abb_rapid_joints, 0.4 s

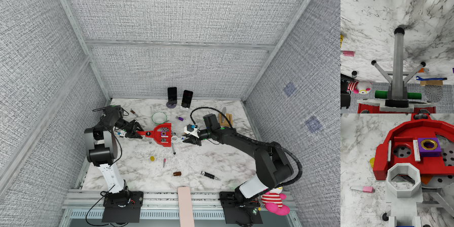R joints 26 94 56 -12 -52 -44, 288 -20 146, 2 87 -49, 100 -2 0, 26. L joints 9 111 83 -74 43 -75, 331 240 120, -4 -69 -72, 100 -3 -2, 43. Camera -100 82 882, 62 -2 -79, 0 -100 2
T_ROB_R: MoveAbsJ [26.0,94.1,56.1,-12.5,-51.6,-43.6], vmax, fine, tool0;
T_ROB_R: g_MoveTo 25.7;
T_ROB_L: MoveAbsJ [9.1,110.7,83.0,-74.2,42.9,-75.2], vmax, fine, tool0;
T_ROB_L: g_MoveTo 42.9;

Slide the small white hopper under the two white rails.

T_ROB_R: MoveAbsJ [26.1,94.2,56.1,-12.4,-51.3,-43.5], vmax, fine, tool0;
T_ROB_R: g_MoveTo 0.0;
T_ROB_L: MoveAbsJ [8.7,108.3,82.8,-73.8,43.8,-76.6], vmax, fine, tool0;
T_ROB_L: g_MoveTo 41.7;
